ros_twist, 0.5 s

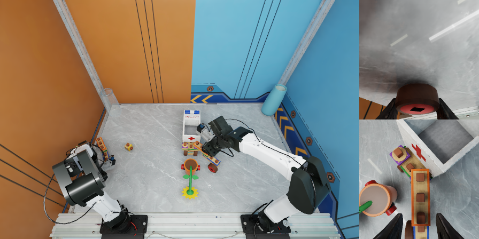R 307 -71 141, 35 34 -87, 73 -68 2, 45. L 173 474 23, -23 13 -96, -55 -84 2, 50. Camera -135 58 871, 65 1 -76, 0 -100 -1

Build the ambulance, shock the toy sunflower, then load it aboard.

right_twist: {linear: {x: 0.000, y: 0.000, z: 0.000}, angular: {x: 0.00, y: 0.00, z: 0.00}}
right_gripper: {position: 0.046}
left_twist: {linear: {x: 0.170, y: -0.087, z: 0.070}, angular: {x: -0.01, y: -0.01, z: -0.85}}
left_gripper: {position: 0.009}
